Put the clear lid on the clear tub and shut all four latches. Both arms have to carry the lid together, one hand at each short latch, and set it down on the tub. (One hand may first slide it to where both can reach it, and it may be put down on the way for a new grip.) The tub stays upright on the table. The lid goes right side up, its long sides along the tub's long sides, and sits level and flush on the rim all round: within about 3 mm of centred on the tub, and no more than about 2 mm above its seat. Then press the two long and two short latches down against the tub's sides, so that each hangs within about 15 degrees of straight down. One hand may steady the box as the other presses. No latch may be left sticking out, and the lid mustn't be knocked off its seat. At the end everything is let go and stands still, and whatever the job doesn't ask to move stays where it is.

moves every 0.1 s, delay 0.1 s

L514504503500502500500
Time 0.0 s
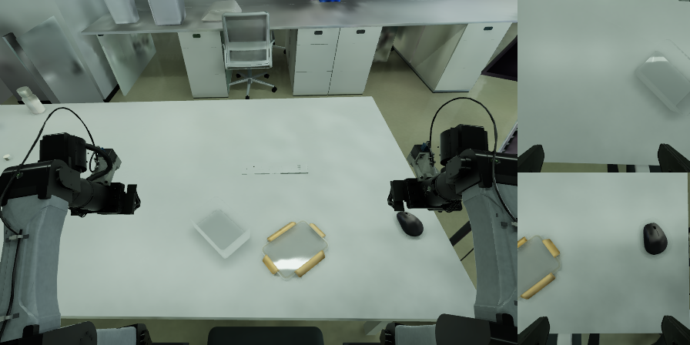C546 R588630350501589545600500499092 L410628348498588548600501502092

L528509506501504500500
L538511508502504499500
L527505504
L525502503504500500500
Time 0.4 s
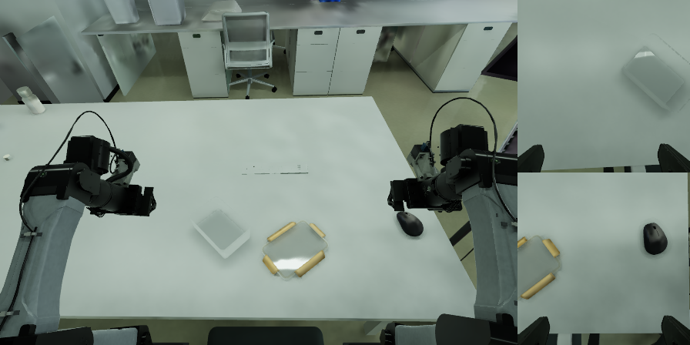C546 R588630350501589545600500499092 L421633351503589546600499494092

L529503506505500500500
L536506507504502500500
L525505504
L524505505503499500500
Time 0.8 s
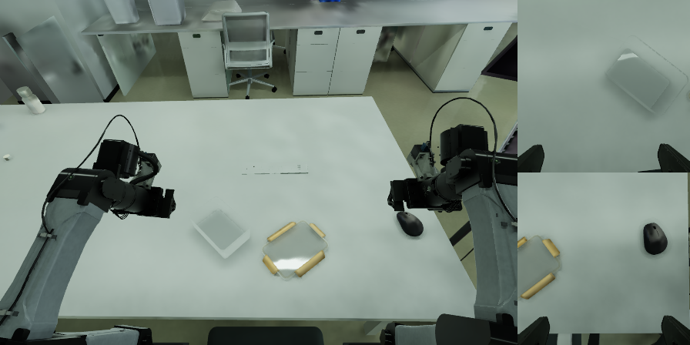C546 R588630350501589545600500499092 L433636352506588548599499489092

L528507507503500500500
L535509508503502499500
L525508507
L525510508501500500500
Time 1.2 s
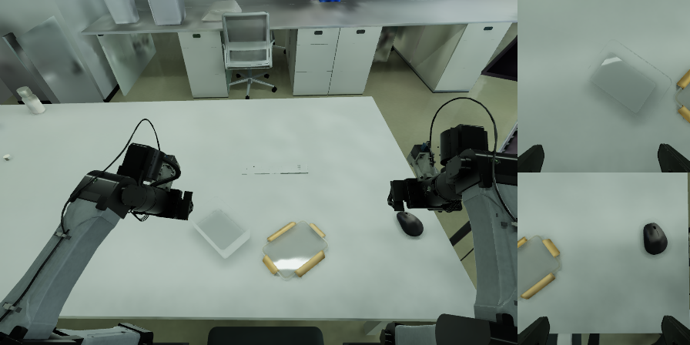C546 R588630350501589545600500499092 L443638354510586550599498484092

L529511510502501500500
L536514511502503500500
L526512507
L526511507501501501500
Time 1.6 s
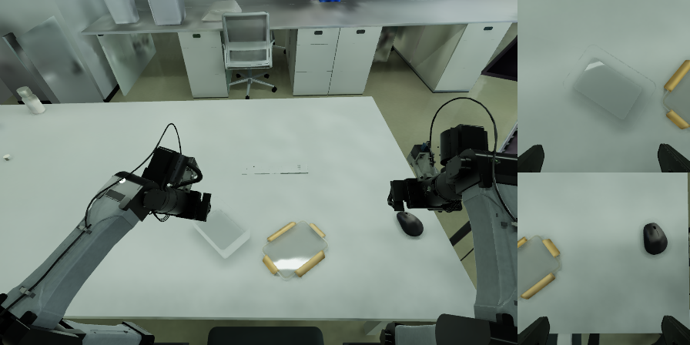C546 R588630350501589545600500499092 L454643356513586550598498479092

L530511509503502500500
L537513511503504500500
L526513507
L526513508501502501500
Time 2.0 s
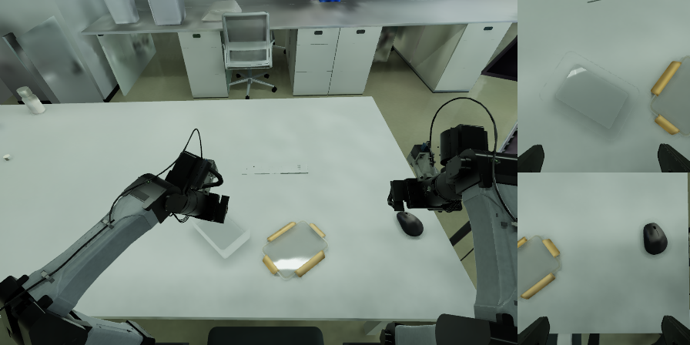C546 R588630350501589545600500499092 L465647359516585551596498473092

L530512509503503500500
L537514510503504500500
L527513507501503500500
L526513507501503500500
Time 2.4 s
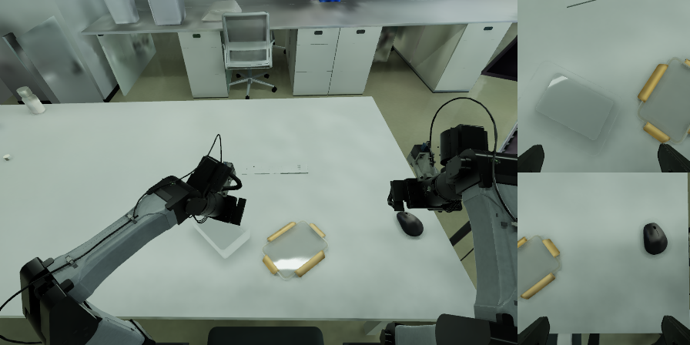C546 R588630350501589545600500499092 L476651361520584551595497468092

L531511509503504500500
L539514509503505500500
L529511508502504500500
L529508509503504499500
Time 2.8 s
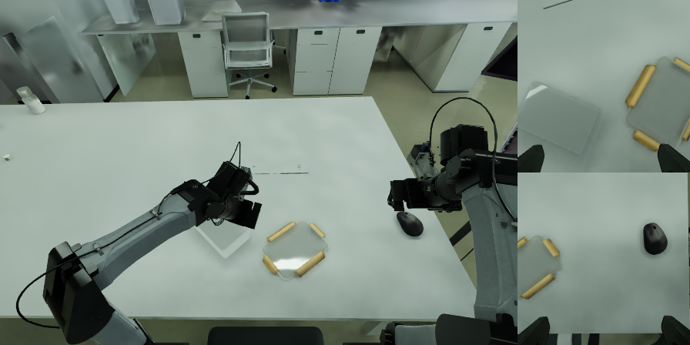C546 R588630350501589545600500499092 L486658362522584549592498462092

L533504512505504498500
L542507512505506498500
L533504510504505499500
L533501511505506498500
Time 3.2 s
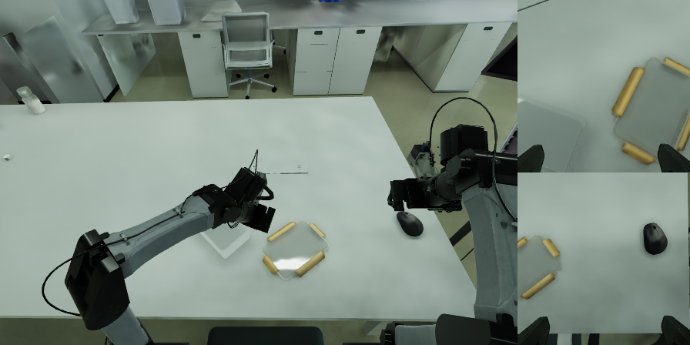C546 R588630350501589545600500499092 L496664364526584548590498457092

L537499514506507497500
L544502515506509497500
L535503510505508498500
L536504509505509498500
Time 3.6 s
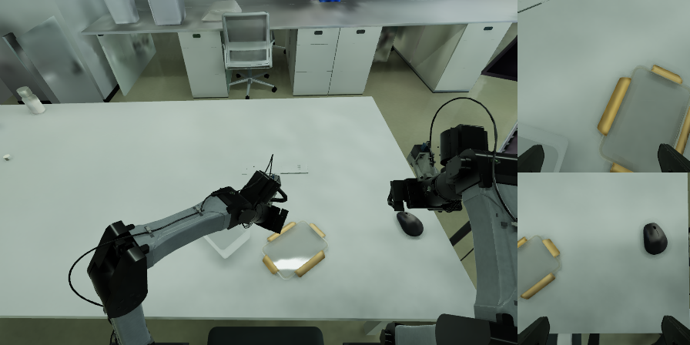C546 R588630350501589545600500499092 L506669367530582549587498451092

L540503510505510497500
L546506511505511497500
L537505507504509498500
L537506507504510497500
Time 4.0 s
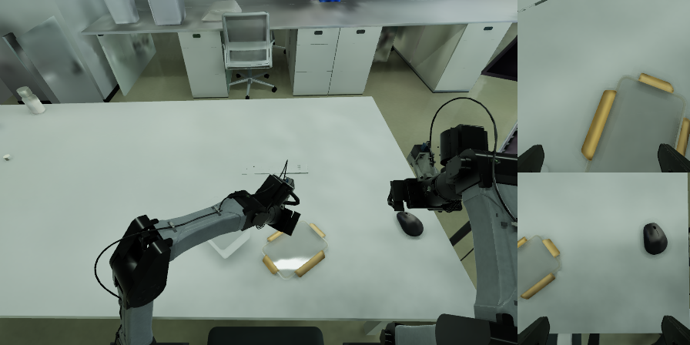C546 R588630350501589545600500499092 L516674369534581549583498445092

L541505509505512496500
L546508511506513496500
L537507506504511498500
L537509505504512498500
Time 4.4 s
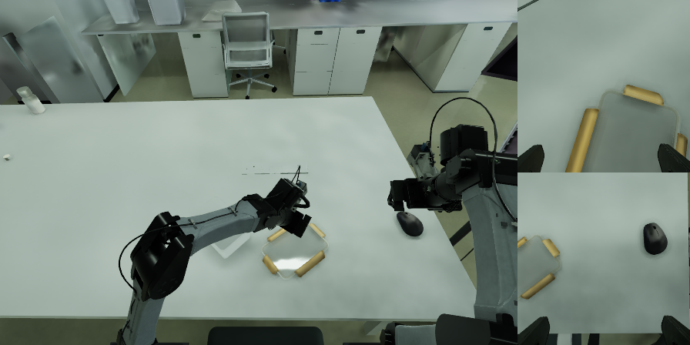C546 R588630350501589545600500499092 L526680372540579547578498438092

L541508507505513496500
L544510509506514496500
L536509505504513497500
L532508503504512498500
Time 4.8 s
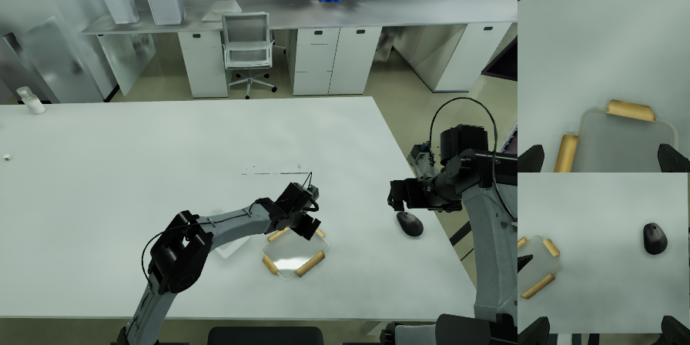C546 R588630350501589545600500499092 L536688374546577544571498429092

L530504504504510497500
L529501505505509496500
L526502503504508497495
L523502502503507497495
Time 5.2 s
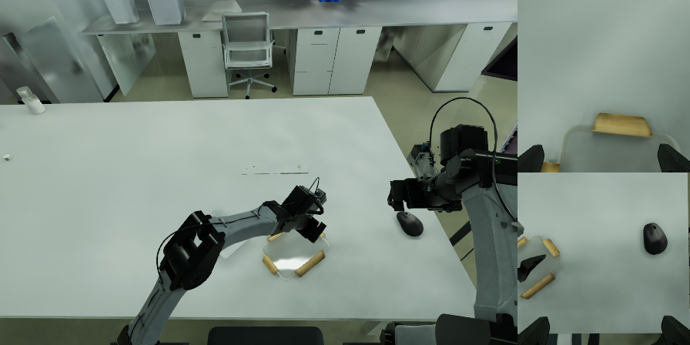C546 R588630350501589545600500499092 L540691375549576543567499425090

L521499502503507497500
L520498502503506497500
L520497503504506497500
L520497503504505497500
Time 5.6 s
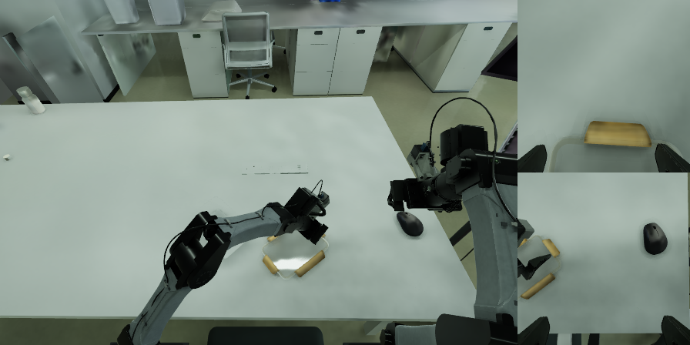C546 R588630350501589545600500499092 L543693376551575541564499423088

L519498502503505497500
L517496501503505497500
L515494501503504497500
L514492501503504497500
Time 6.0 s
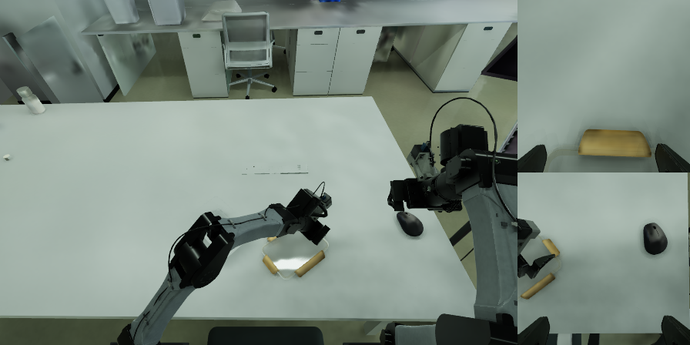C546 R588630350501589545600500499092 L545695376552575541562499422088

L513491501503503497500
L513492501503503497500
L513492501503503497500
L510494500502503498500
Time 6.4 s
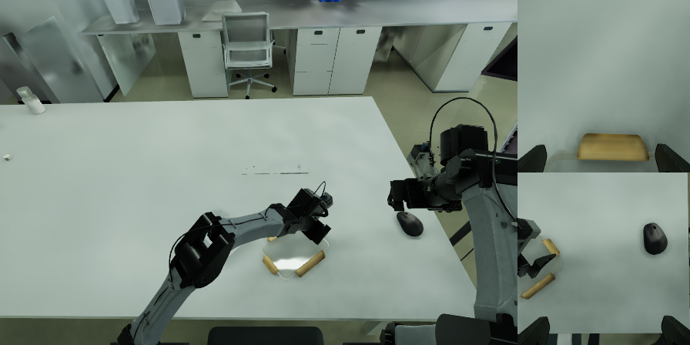C546 R588630350501589545600500499092 L547694376554574541561499421088

L505497500
L502499500
hold
hold
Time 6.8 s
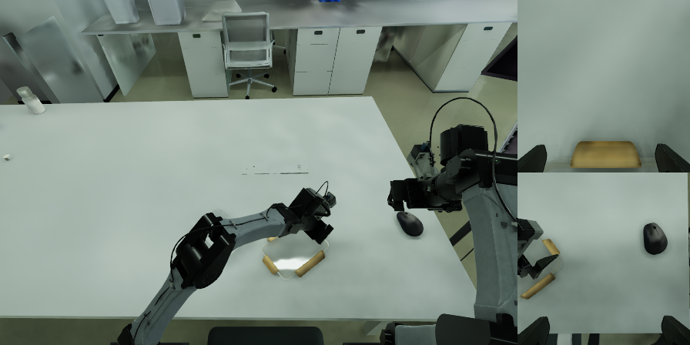C546 R588630350501589545600500499092 L548693376555573541560499420088

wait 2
L502506500
L504511500
L504515498
L502512498
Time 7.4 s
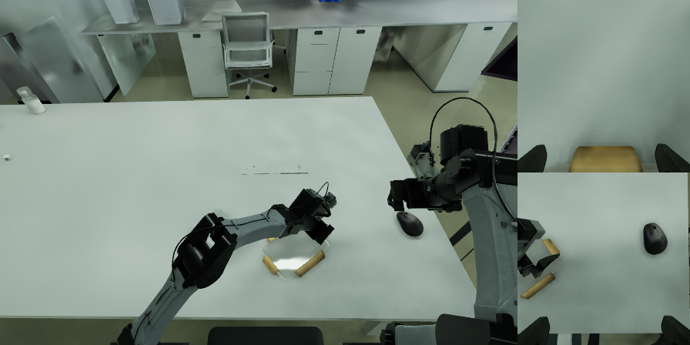C546 R588630350501589545600500499092 L549695376556572541560499420088

L501509498500500501494
L500507499500500500494
L499507499
L497511497
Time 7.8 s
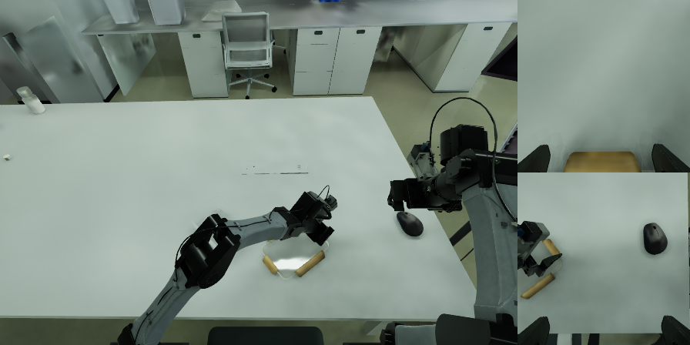C546 R588630350501589545600500499092 L550696376557571541559500419083

L495515496
L494518495498500503500
L493519494497500504500
L492519494497500504500
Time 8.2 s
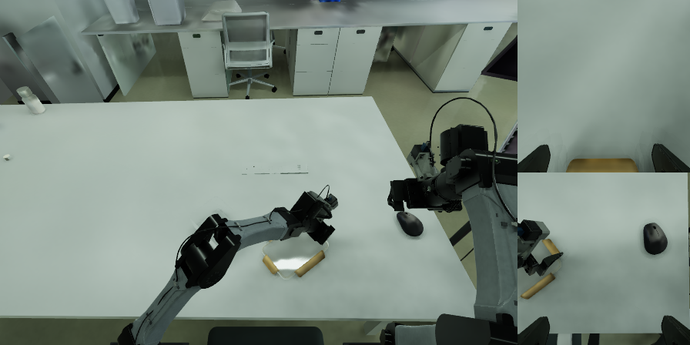C546 R588630350501589545600500499092 L551697377558570542559500419083

L493516494497500503500
L493514494498500503500
L493514494498500503500
L492514494497500503500
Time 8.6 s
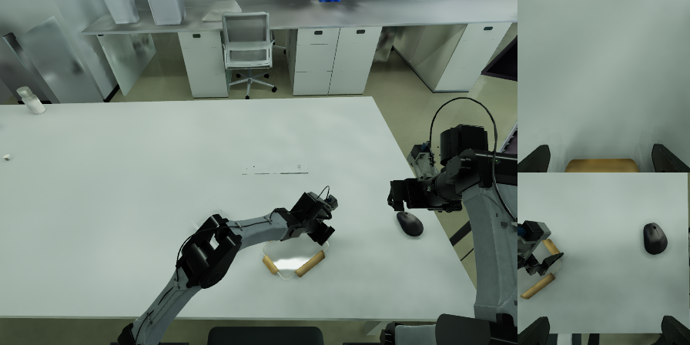C546 R588630350501589545600500499092 L551698377557571542559500419083

L493512495498500503500
L496506497
L498502499
hold
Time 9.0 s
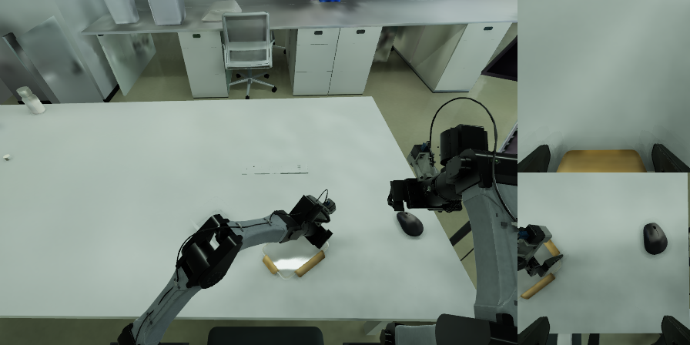C546 R588630350501589545600500499092 L549701375556573540559499419083

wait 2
L499499500500500500495
L499500500500500500495
L499500500500500500492
L500499500500500500492
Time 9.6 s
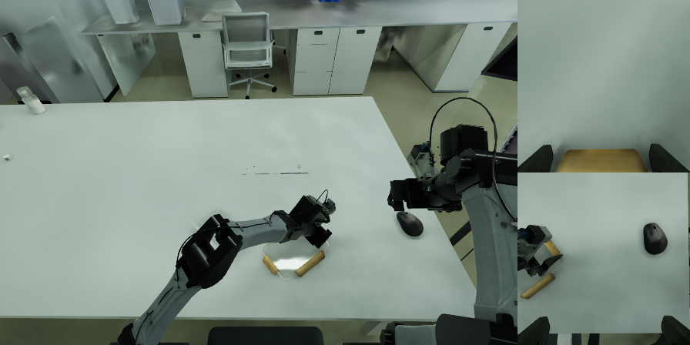C546 R588630350501589545600500499092 L549701375556573540559500419076

L500499500500500500492
L500499500500499500492
L500499500500499500492
L500499500500499500492
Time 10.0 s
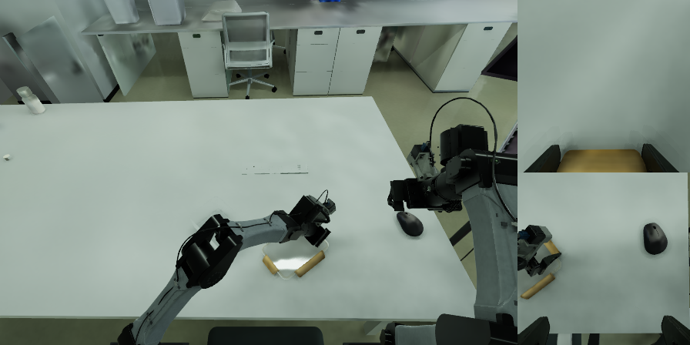C546 R588630350501589545600500499092 L549701375556573540559500419065

L500499500500499500492
L500499500500500500495
L500499500500500500495
L500499500500500500506
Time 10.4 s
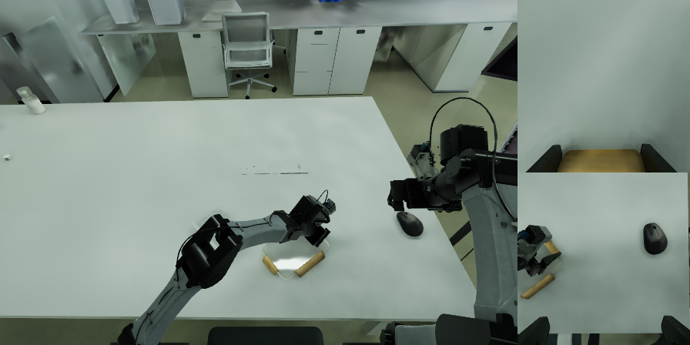C546 R588630350501589545600500499092 L549701375556573540559500419064

hold
hold
hold
R492513497502500500500 L497498504500495500500
R485525495504499500500 L493498508499490499500
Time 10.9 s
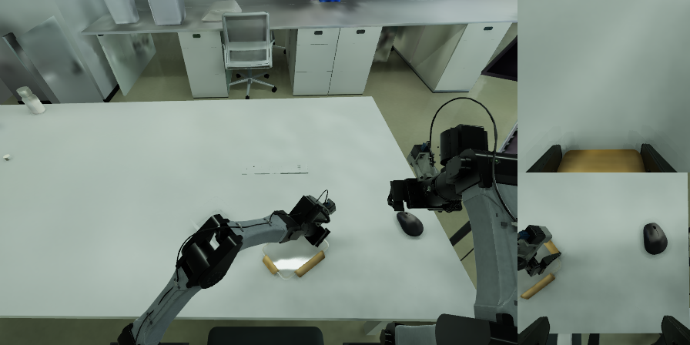C546 R588632351501589545600500500092 L549701375556573540559500419064

R479533490505499500500 L489497511499485499500
R486518490505500500500 L490498510500487499500
R486517489505501500500 L487497512500485499500
R484522492507501500500 L485497514499483499500
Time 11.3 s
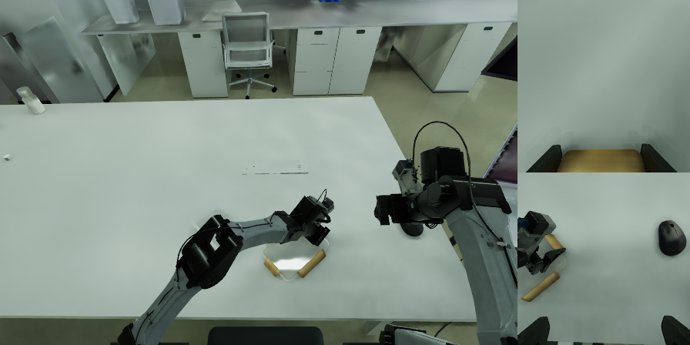C546 R582641349498587549600500503092 L548701377552573545566500425064

R479531488506501500500 L483497515499481499500
R487520490504502500500 L486497513500484499500
R488519491505503500500 L485496513500484499500
R485522494507502500500 L483496514500482499500
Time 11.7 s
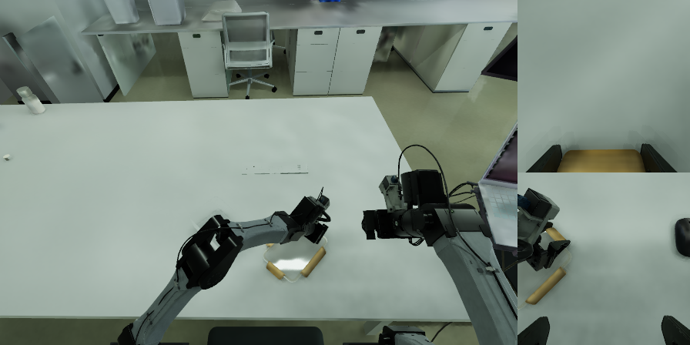C546 R574652346497584554600501505092 L545701380544573552576500435064

R480530489507502500500 L481496515500480499500
R488519492505503500500 L484496513500484499500
R488519492505504500500 L484496513500484499500
R485520494507503500500 L483496514500483499500
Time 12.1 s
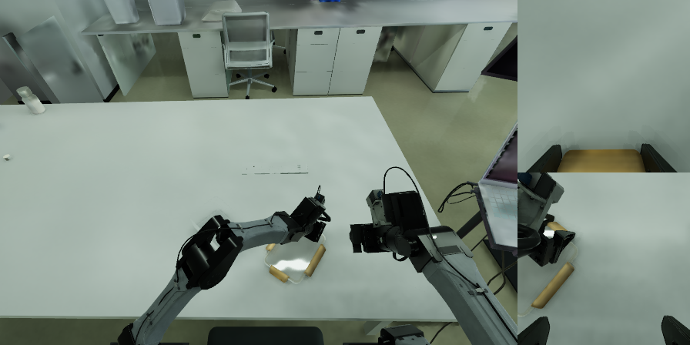C546 R567661344495581558600501507092 L541701381537574557584500446064

R480528489507502500500 L481496514501480498500
R489518492506504500500 L485496513501484498500
R489517493507505500500 L484496513501484498500
R485518495509504501500 L483495512501483498500
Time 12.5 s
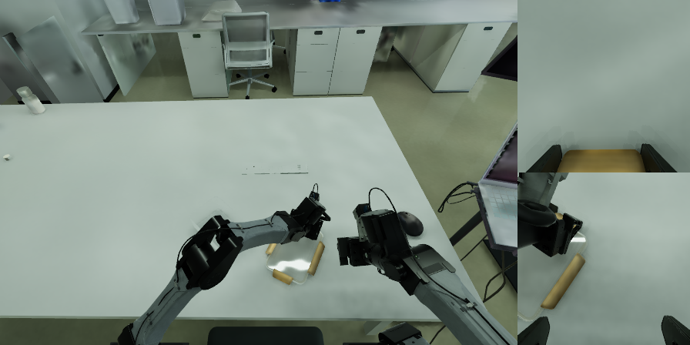C546 R561668341494578562600500509092 L538701383530574561590500456064

R480526491509503501500 L481496513501481498500
R490518493506505500500 L485495512502484498500
R489515494507506500500 L484495512502484498500
R483515495510506501500 L483495512502483498500
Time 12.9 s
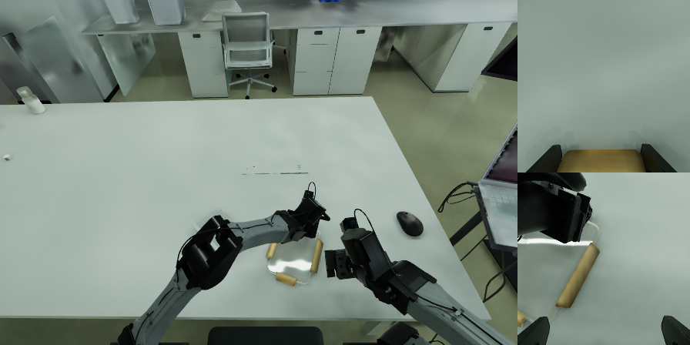C546 R553676338492574566599500512092 L534701384522574564595500468064

R478522491510504501500 L481495512502481498500
R491517494507506500500 L486495512503484498500
R490514495508507500500 L486495512503484498500
R482513495511506501500 L485495512504483499500
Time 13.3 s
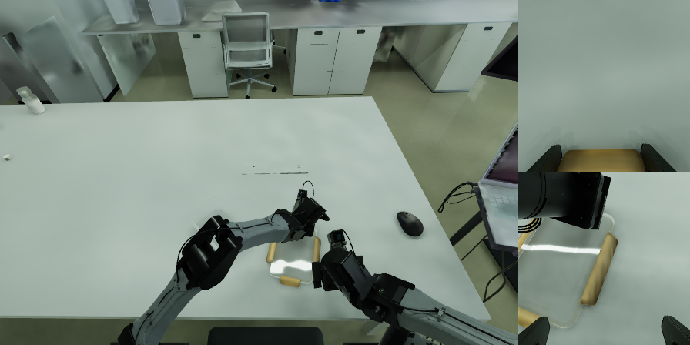C546 R543683334489568572599501514092 L529701384511575565599500483064

R478517492510505500500 L484495513504482498500
R490513495508506499500 L488495513505485498500
R492506498508507501500 L490495513505486498500
R491502498509506502500 L491495512504487498500
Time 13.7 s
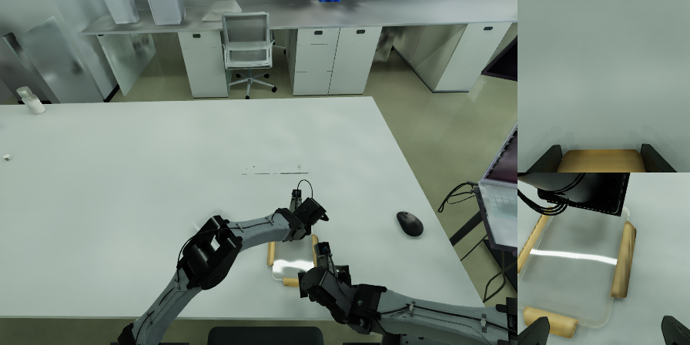C546 R536688332490565575599499514092 L525701384503575566600501494064

R490503497508505501500 L492495512504488498500
R492501498507504501500 L493495512505489498500
R494499500507504501500 L494495512505491498500
R493497501506504502500 L495495511505492498500
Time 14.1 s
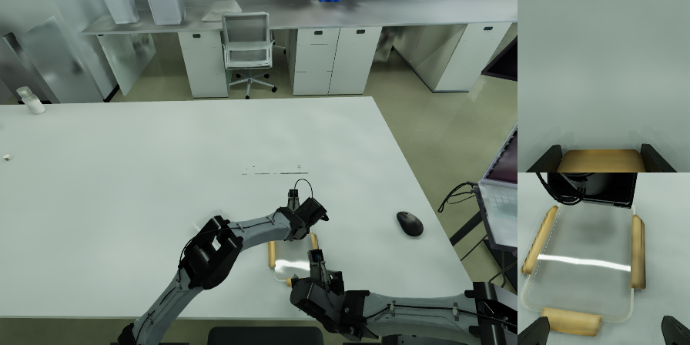C546 R532691329491562578599497514092 L523701385498575566600500502064

R493496501506503502500 L495495511504492499500
R492495501506503503500 L495495511504493499500
R490493502506503503500 L496495511505493499500
R490494502506503503500 L496495511504493499500
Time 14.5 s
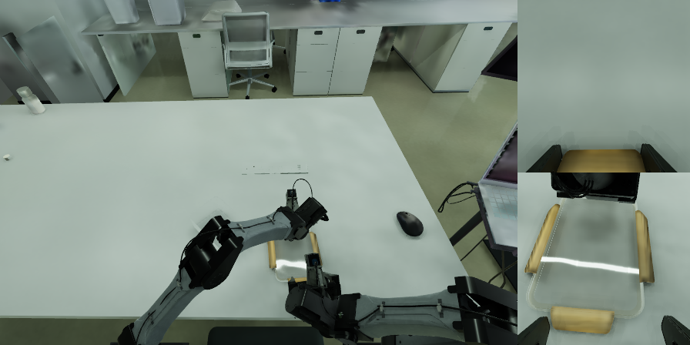C546 R531693328492561579599496513092 L522701385496575566600500506064

R491491503505502504500 L497495511504494499500
R492488504505502504500 L498495511505495498500
R493487505505502504500 L499495511505496499500
R493488505504502504500 L499495510504496499500
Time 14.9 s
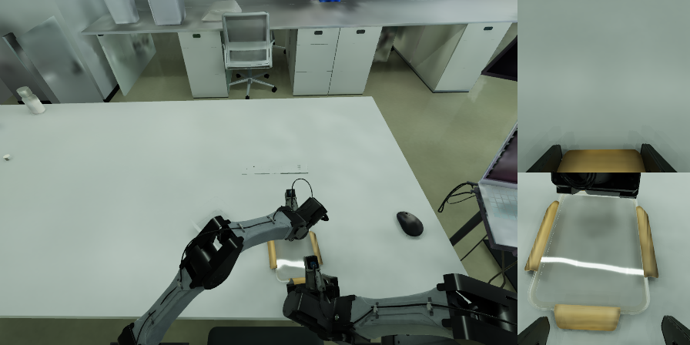C546 R531694328492560580599496513092 L521701385494574567600500509064

R493488505504502504500 L499496509504497499500
R493488504504502504500 L498497507502498499500
R494490504504501503500 L498498505
R497494502503501502500 L499499504
